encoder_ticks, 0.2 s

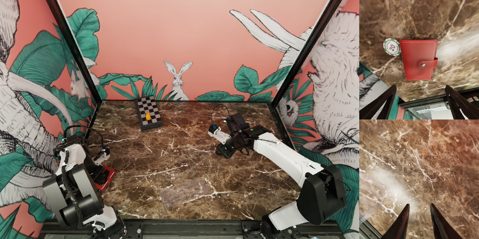R joints 26 87 68 -49 -9 -21, 306 -132 138, 28 29 -92, 74 -68 0, 40. L joints 32 85 55 -60 -1 55, 200 430 68, -3 1 -100, -39 -92 0, 92. Camera -124 67 878, 64 -1 -77, 0 -100 2
2339,3041,2824,1494,1948,1808,40,2413,3019,2669,1365,2037,2674,92

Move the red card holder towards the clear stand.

2339,3041,2824,1494,1948,1808,40,2419,3039,2628,1426,2042,2689,93
